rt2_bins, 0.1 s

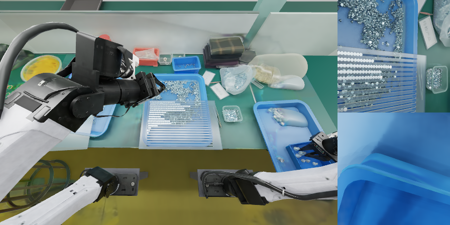R 124 -559 20, -6 3 -100, -86 -51 4, 21. L 278 52 225, 48 -55 -68, 3 -77 64, 62. Camera 52 2 559, 41 1 -91, 1 -100 0

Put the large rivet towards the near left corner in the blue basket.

0 128 128 130 127 126 127 194 128 128 128 128 128 128 83
